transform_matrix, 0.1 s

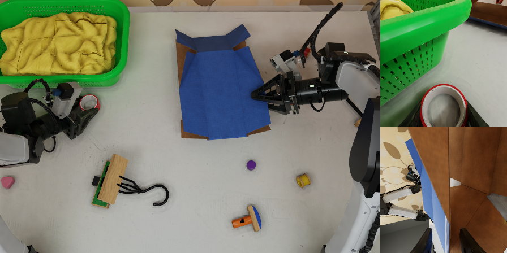R 400 -182 103, 4 93 -36, 2 -36 -93, 36. L 429 248 15, 66 -64 -40, -70 -71 0, 49. Camera 14 -27 834, 40 1 -92, 0 -100 -1
right matrix: 0.999 0.024 0.038 0.400 -0.027 -0.356 0.934 -0.182 0.036 -0.934 -0.355 0.103; gripper: 0.036
left matrix: 0.285 -0.699 0.656 0.429 -0.275 -0.715 -0.643 0.248 0.918 0.003 -0.397 0.015; gripper: 0.049

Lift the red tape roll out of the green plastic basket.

right matrix: 0.999 0.025 0.038 0.400 -0.027 -0.356 0.934 -0.182 0.037 -0.934 -0.355 0.103; gripper: 0.034
left matrix: 0.287 -0.699 0.655 0.429 -0.277 -0.715 -0.642 0.248 0.917 0.003 -0.398 0.015; gripper: 0.006
